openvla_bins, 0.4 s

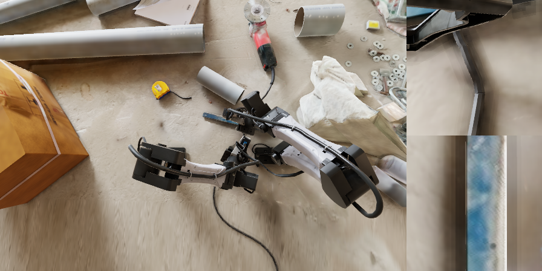R 154 -52 824, -33 3 94, 26 -96 12, 44. L 152 57 812, 36 -50 79, 89 44 -13, 42. Camera 849, -10 -12 -99

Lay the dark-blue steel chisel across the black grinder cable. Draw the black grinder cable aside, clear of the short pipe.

128 122 93 128 129 129 126 122 128 102 128 128 128 116
